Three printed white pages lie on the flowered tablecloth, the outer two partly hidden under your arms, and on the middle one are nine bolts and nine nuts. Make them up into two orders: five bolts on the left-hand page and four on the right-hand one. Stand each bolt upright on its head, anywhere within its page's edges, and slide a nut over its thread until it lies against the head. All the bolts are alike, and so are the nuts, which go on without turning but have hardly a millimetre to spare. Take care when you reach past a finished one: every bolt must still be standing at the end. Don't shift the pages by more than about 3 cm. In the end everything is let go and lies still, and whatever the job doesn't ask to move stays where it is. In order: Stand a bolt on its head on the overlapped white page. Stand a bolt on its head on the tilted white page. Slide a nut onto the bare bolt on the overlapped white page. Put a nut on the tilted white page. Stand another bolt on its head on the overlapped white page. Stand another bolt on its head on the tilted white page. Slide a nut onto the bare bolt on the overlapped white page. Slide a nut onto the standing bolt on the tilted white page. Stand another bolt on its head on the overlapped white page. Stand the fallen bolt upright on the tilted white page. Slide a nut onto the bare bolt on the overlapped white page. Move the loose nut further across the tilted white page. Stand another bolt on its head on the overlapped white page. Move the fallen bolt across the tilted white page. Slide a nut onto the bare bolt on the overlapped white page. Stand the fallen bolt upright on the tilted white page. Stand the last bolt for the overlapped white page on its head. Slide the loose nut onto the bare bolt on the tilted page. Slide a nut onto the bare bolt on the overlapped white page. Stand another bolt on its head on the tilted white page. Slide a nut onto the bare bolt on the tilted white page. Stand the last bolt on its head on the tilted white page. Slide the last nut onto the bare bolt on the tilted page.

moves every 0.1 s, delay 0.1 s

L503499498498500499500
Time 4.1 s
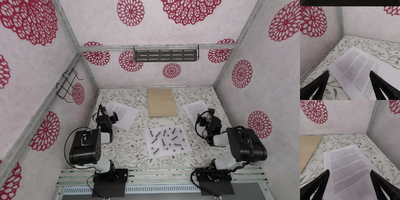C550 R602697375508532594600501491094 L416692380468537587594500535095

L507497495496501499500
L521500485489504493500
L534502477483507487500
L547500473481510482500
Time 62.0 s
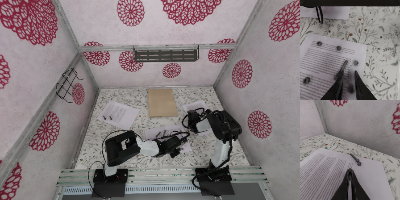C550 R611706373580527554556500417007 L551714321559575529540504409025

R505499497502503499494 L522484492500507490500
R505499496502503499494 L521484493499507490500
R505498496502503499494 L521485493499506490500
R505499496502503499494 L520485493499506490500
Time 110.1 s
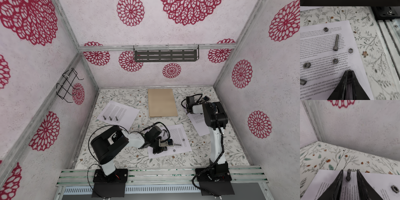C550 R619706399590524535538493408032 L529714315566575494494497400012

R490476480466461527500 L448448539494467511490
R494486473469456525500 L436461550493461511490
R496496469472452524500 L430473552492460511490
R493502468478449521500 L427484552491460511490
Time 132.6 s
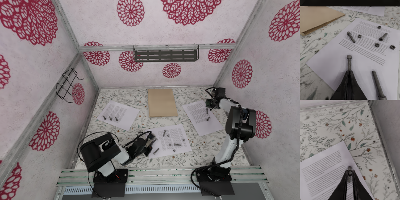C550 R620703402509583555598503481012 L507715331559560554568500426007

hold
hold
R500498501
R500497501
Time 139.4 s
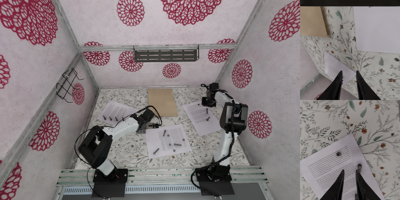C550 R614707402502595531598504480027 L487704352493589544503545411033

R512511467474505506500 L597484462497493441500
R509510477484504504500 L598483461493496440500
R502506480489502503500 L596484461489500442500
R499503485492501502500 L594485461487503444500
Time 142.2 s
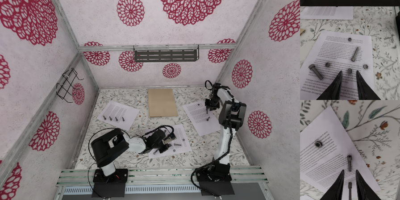C550 R619711394499600506596503472027 L537710326568569525533502406033

hold
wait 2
R500504501499498501500 L500505499499502502500
R500509502498496501500 L502510498498505503500
R500513501497496501500 L502515499497505504500
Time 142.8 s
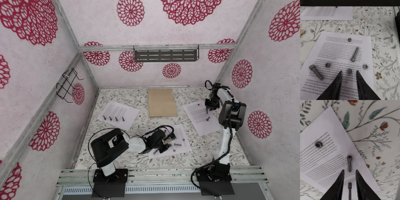C550 R619711394499600507596503473027 L537710325568569525532502405033

R500515499496497501500 L503519500497504505500
R499512498497499501500 L501520502497502505500
R499508498 L499518502497500505500
R499503498 L499513503497499503500
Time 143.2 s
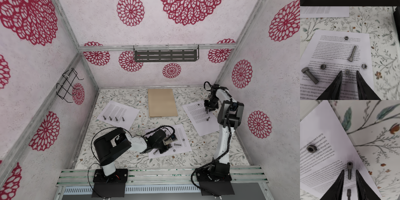C550 R619716395498600504597503476027 L538713324568570521528502404033

R499502499 L500510503498499503500
R499502498 L500509503498499502500
R499501498 L500509504498499502500
R500501498 L500509503498499502500
R499501498 L500508503
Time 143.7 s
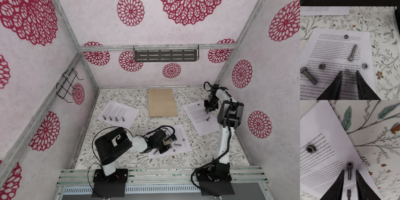C550 R619716395498600503597503476027 L537715324567571520528501404033

R499501498 L500504501
R499501498
R499502498
R499502498
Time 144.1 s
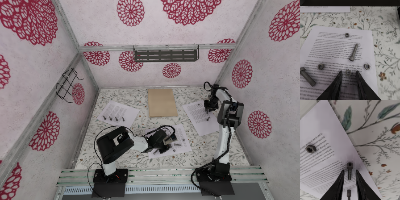C550 R619716395498600503597503476027 L537716325566572520528501404033

R500501498
hold
hold
hold
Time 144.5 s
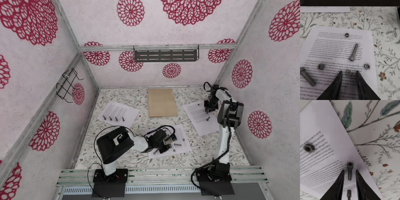C550 R619717394498600503597503476027 L537716325566572520528501404033

hold
R500499500500500500472 L500500500500500500467
R500499500499500500472 L500500500500500500467
R500499500500500500490 L499501500500500501488
R500499501500500500494 L500500500500500500489
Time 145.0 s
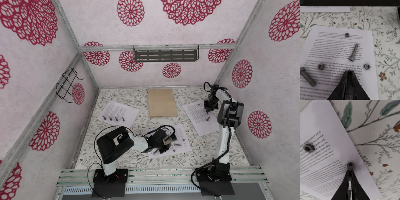C550 R619717394498600503597503476006 L537716325566572520528501404012

R500499501500500500494 L500500500500500500489
R500499501500500500494 L500500500500500500489
hold
hold
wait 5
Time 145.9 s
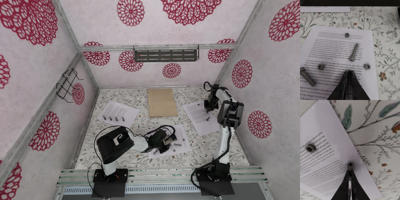C550 R619716394498600503597503476006 L537716325566572520528501404012

hold
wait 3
R500494498 L497496499499500501490
R499489496498500500494 L495492498498500503490
R490475498500497500494 L483479501496495507490
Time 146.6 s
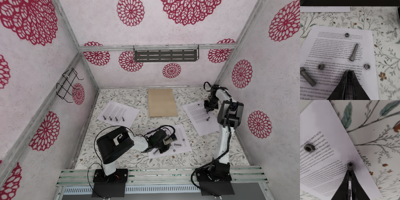C550 R619716394497600502597503476006 L537716325566573519528500404012

R481463501502495500494 L470466504494490510490
R455468502504488499494 L455451520493482510490
R432472503507481499494 L446446534494475509490
R425481501508479499494 L435458544493471509490
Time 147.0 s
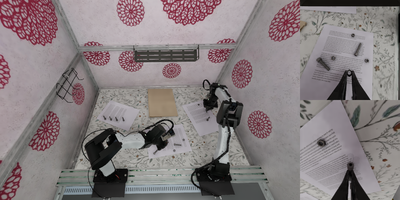C550 R613712394497600501598503481006 L530705330560577522538497408012

R433491500508481499494 L429472545492471510490
R462499499506489500494 L425485546490471510490
R485503499504495500494 L426488546490471509490
R499501501503499500494 L427489547491472507490
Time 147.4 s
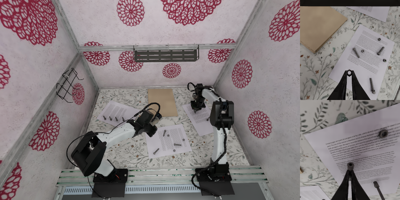C550 R591712392496600501600503501006 L508695349545583533567494426012

R501500503503499499494 L429492547491472506490
R501502503502499499494 L428499546490472506490
R501506501501499499494 L428505545489472507490
R501508501500500499494 L427507544489471506490
